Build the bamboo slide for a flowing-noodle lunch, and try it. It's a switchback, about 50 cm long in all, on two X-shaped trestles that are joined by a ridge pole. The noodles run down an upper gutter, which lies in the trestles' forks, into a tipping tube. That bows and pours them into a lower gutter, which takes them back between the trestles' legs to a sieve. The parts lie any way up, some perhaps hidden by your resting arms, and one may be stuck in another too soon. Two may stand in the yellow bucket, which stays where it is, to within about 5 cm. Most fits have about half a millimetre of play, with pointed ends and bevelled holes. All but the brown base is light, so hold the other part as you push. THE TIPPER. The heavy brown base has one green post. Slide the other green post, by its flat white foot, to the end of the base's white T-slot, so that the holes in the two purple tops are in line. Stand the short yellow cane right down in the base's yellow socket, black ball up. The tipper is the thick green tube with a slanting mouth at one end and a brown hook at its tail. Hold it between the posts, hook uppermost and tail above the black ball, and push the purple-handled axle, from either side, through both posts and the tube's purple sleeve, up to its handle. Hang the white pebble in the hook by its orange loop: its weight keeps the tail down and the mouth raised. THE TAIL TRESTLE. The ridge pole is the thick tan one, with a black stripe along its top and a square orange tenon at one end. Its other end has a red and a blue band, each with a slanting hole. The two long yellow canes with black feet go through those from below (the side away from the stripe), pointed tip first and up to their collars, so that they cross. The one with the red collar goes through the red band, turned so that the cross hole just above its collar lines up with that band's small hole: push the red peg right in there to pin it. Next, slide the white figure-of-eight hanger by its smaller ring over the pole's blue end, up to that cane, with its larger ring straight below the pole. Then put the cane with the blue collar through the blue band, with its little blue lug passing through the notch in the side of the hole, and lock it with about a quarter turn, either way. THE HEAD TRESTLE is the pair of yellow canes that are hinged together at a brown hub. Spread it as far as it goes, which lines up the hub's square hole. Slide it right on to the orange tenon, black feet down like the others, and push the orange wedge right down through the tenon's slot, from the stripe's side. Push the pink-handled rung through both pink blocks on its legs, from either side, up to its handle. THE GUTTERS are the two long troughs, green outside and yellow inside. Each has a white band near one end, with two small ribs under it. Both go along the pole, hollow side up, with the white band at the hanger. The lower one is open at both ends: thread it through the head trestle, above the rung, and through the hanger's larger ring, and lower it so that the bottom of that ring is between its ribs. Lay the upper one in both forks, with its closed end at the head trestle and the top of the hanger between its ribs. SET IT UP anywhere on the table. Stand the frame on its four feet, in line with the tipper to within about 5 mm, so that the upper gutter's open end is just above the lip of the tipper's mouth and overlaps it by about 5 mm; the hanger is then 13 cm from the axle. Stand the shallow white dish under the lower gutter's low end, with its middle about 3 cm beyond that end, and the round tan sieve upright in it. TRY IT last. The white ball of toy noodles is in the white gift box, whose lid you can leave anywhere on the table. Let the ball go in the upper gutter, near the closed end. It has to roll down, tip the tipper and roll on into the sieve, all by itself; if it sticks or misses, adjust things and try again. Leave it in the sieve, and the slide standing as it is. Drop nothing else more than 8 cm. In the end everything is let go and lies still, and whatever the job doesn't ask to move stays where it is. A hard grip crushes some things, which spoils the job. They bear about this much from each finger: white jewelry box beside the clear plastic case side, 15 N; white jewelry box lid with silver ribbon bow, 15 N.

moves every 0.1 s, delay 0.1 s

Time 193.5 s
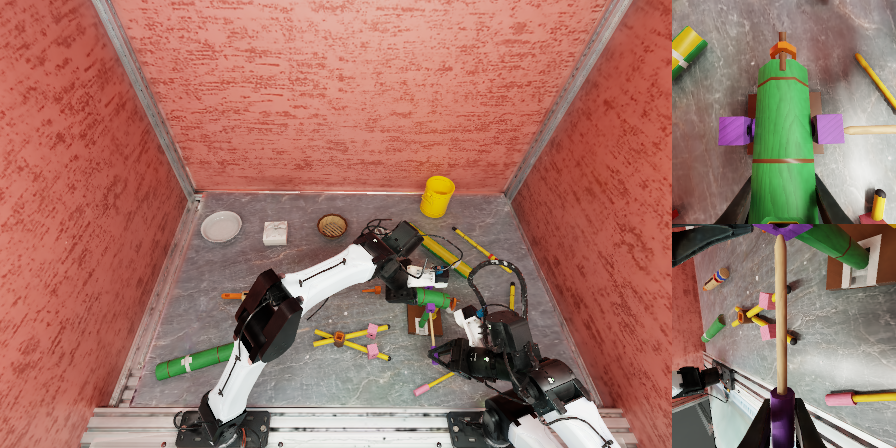C551 R554693312434568532570571494014 L549693350555584500491505401038

L498498501497499500490
L499498501
L499498501
L499498501
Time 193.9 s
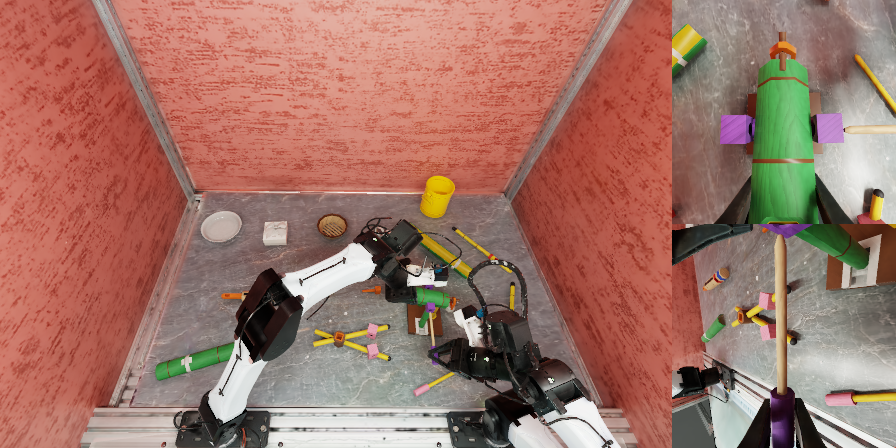C551 R554693312434568532570571494014 L549693350555584499492504400038

L499498502
L499498502
hold
hold
